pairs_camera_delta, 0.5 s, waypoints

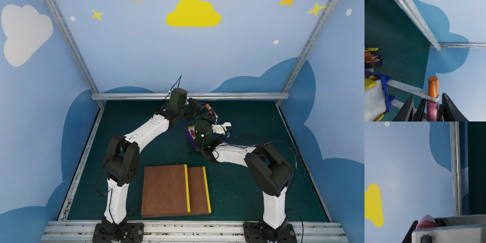R 137 -42 892, 33 -72 61, -6 63 77, 29. L 96 -63 902, 74 -14 66, 38 -72 -58, 35. Camera 892, -1 -63 -78

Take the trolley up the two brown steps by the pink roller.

R: position x=+0 y=+0 z=+0 rotation rx=+0.4 ry=+0.4 rz=+0.2 grip=+1 | L: position x=+2 y=-5 z=-5 rotation rx=+1.7 ry=+1.2 rz=-0.2 grip=-1
